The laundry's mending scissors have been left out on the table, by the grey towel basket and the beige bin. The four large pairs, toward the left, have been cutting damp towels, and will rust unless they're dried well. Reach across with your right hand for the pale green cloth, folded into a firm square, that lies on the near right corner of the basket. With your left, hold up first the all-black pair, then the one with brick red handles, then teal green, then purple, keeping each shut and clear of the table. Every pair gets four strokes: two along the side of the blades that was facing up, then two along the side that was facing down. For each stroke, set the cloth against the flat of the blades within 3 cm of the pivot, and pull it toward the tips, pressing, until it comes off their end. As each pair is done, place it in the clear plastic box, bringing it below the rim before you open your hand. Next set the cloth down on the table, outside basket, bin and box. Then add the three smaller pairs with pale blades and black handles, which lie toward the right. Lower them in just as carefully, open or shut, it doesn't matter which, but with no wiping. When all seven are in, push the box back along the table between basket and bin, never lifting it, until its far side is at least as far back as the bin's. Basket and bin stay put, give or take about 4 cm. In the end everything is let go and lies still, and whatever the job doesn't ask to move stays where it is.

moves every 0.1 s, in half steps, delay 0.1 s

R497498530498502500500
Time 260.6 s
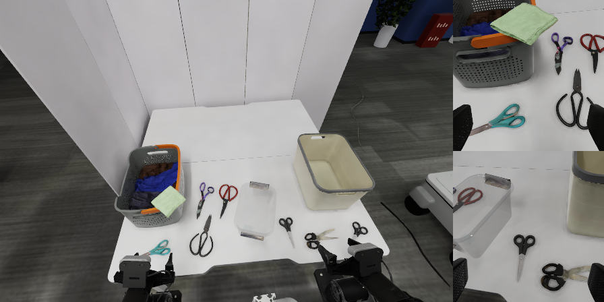C546 R582672308477553582597511520100 L437674301497552585600507500100

R493496558494502498500
R490492583492502498500
R493492562
R493492564500502500500
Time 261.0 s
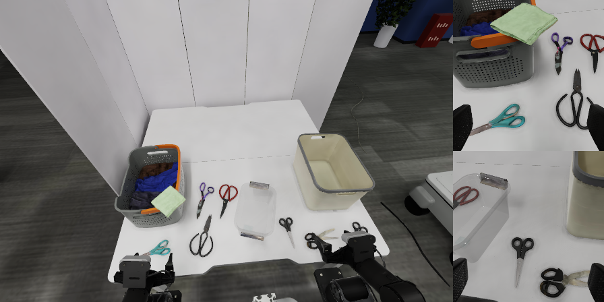C546 R581672317478557579598511518100 L437674301497552585600507500100

R491492572498504500500
R490494589
R493492564
R483490563502502504500
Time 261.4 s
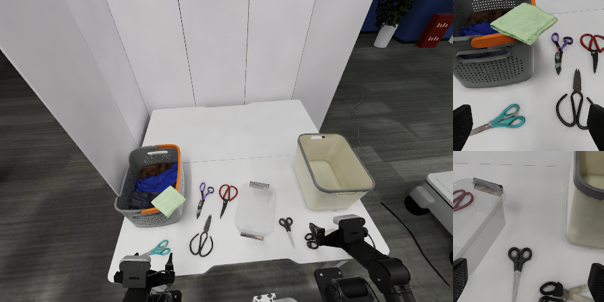C546 R580673328479559578598512517100 L437674301497552585600507500100

R475490569502502508500
R470490581502502510500
R451490570501498518500
R432492553499494524500
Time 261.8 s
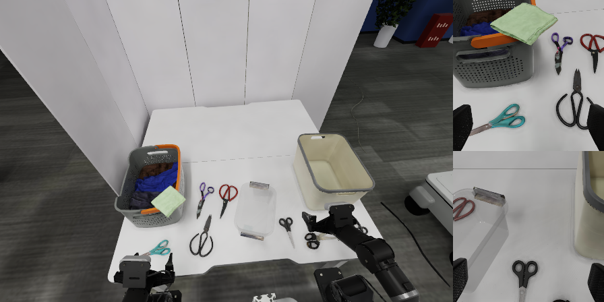C546 R576674338477560577597516517100 L437674301497552585600507500100

R424492537497492528500
R419494530495492530492
R415494526495492532492
R417494522495492532500
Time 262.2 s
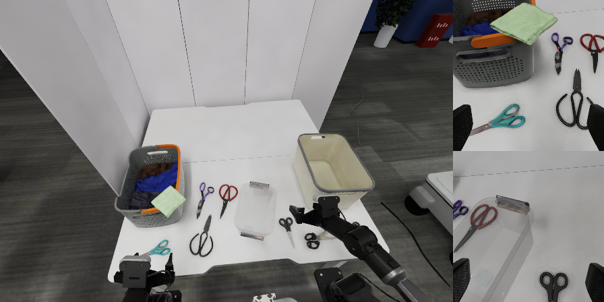C546 R563675343464559572593531521093 L437674301497552585600507500100

R413492518493494532500
R411492516493494532500
R409492516491496532500
R408492512493496530493
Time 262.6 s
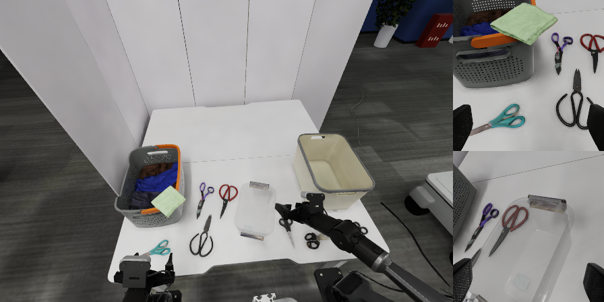C546 R548676344451556567585548522093 L437674301497552585600507500100

R406492510491496530493
R406490508493496530500
R432488507497496522500
R432490505497498522500
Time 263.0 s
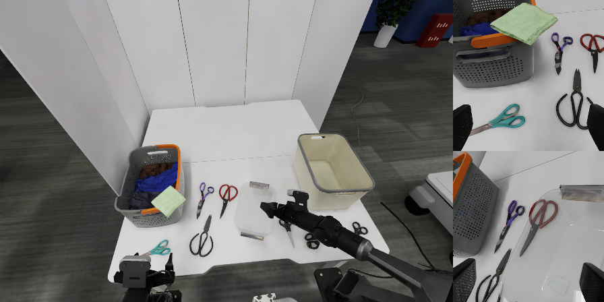C546 R534677345442553562576561519086 L437674301497552585600507500100

R422490503495498524500
R408492504493498528500
R432490503497500520500
R434490503497504520492
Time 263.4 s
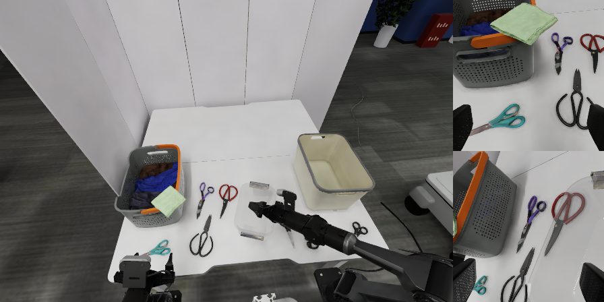C546 R523678345435548558568571518086 L437674301497552585600507500100

R424492503497504522492
R416494506495506524500
R414494504495506526500
R412494500495504526500
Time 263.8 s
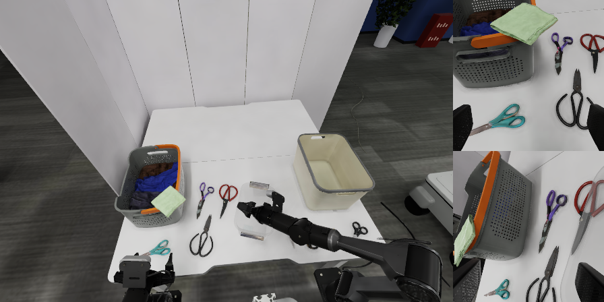C546 R510679344431543558560579513078 L437674301497552585600507500100

R410494496493504530500
R438492499497504522500
R438492497497504522492
R426492495499504524492
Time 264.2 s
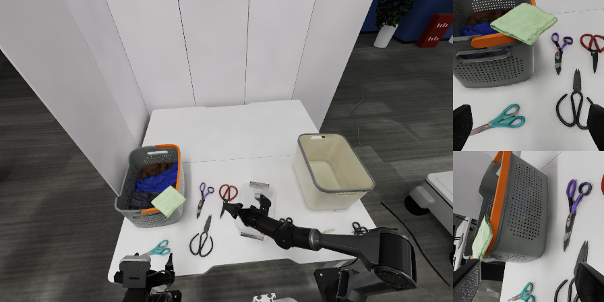C546 R499680343427537558550586508074 L437674301497552585600507500100

R414494492495504530500
R438492495497504522500
R440494495497504524500
R430494491497504528500
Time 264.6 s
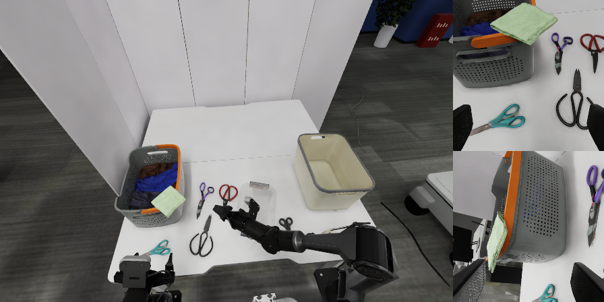C546 R487681342424530558540591505071 L437674301497552585600507500100

R419496490495506532500
R415498484496504534492
R415500482496506536492
R425498485496506534500
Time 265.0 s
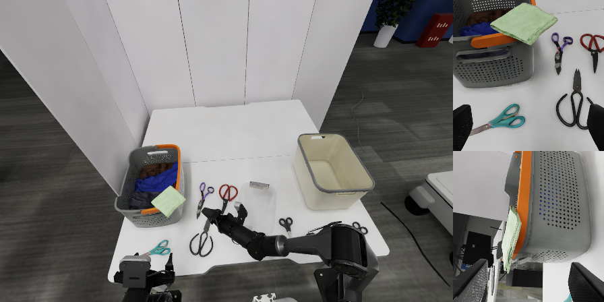C546 R473683339422519559524597501063 L437674301497552585600507500100

R429498489497506532500
R434498495497506530500
R442498499499504528500
R456496500499504522500
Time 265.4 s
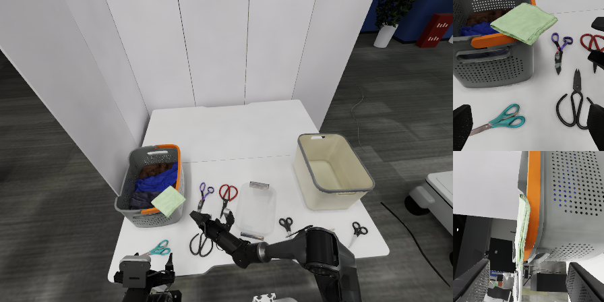C546 R462685338421509561509600498063 L437674301497552585600507500100

R466492508501502514500
R470490511500502510500
R475490513502502506500
R479492513
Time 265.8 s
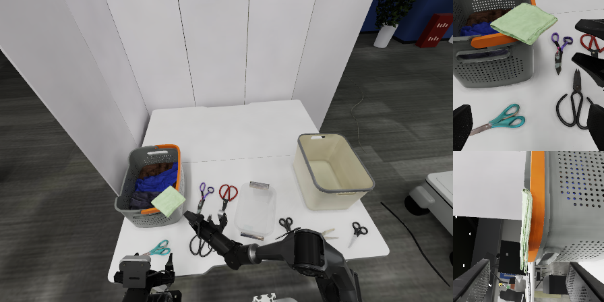C546 R457685339422504562504600498063 L437674301497552585600507500100

R483496513
R483498513
R485498517
R485498517500500500500
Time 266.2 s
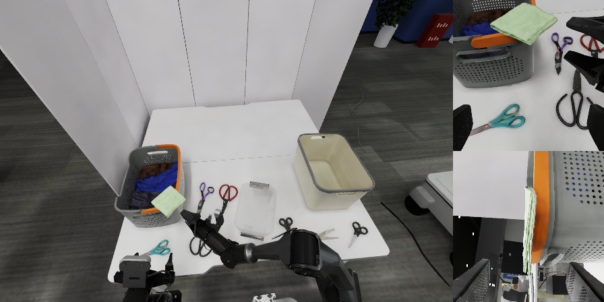C546 R454685339421503562503600498063 L437674301497552585600507500100

R491498514
R494498510
R498498506
R498498506
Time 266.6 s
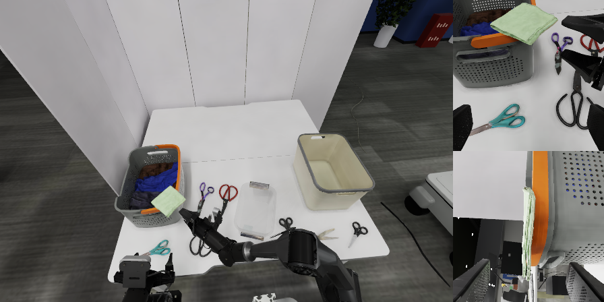C546 R453685341421504562503600497063 L437674301497552585600507500100

R498498506
R498498504
hold
hold
hold
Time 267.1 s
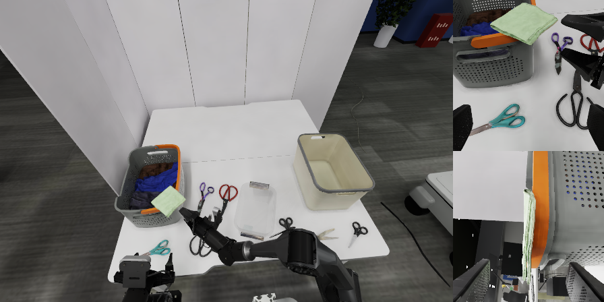C546 R453685341422504562502600497063 L437674301497552585600507500100

R485498517502500500484
R471498533502500500484
R466500540502500500483
R464502538502500498490
